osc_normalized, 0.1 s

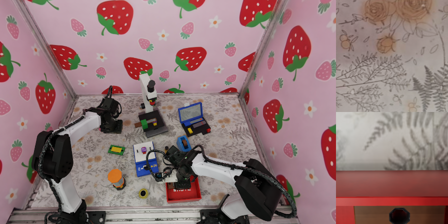R 139 -112 33, -3 20 -98, 100 7 -1, 46. L 409 207 83, 33 -2 -94, -5 -100 0, 43. Camera -141 -67 884, 64 -1 -77, -2 -100 -1

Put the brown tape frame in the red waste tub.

[0.000, -0.002, -0.018, 0.000, 0.000, 0.000, 1.00, 0.000, 0.000, 0.000, 0.000, 0.000, 0.000, 0.08]
